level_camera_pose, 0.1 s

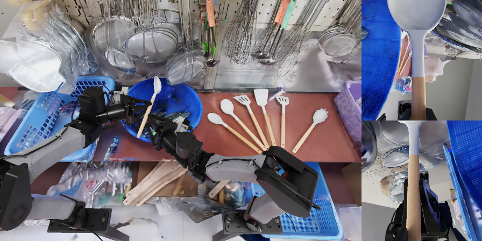R -92 594 395, -67 -1 74, -23 96 -19, 46. L -107 586 457, 88 19 43, 14 -98 15, 16. Camera 825, 1 83 56, 100 -2 0
R477649349433499574477596481046 L473646364588519543514402515016

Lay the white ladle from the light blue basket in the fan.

R475645350431495572475595482046 L474647363590519539514402515000
